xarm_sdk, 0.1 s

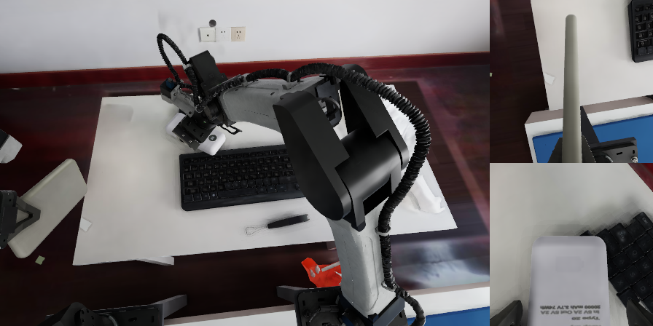R 435 73 44, 28 47 -84, 82 -57 -4, 86. L 182 284 221, 28 -11 -95, -12 -99 8, 11. Camera 72 -9 599, 41 -8 -91, -9 -100 4
right.set_servo_cartesian([434.8, 72.7, 44.4, -177.5, -32.9, 54.1])
right.set_gripper_position(773)
left.set_servo_cartesian([182.3, 284.1, 220.9, 175.0, -16.9, -5.4])
left.set_gripper_position(99)

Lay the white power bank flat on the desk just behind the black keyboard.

right.set_servo_cartesian([427.3, 69.3, 34.3, -176.7, -31.9, 53.7])
right.set_gripper_position(774)
left.set_servo_cartesian([182.1, 284.2, 221.0, 175.0, -16.9, -5.3])
left.set_gripper_position(0)
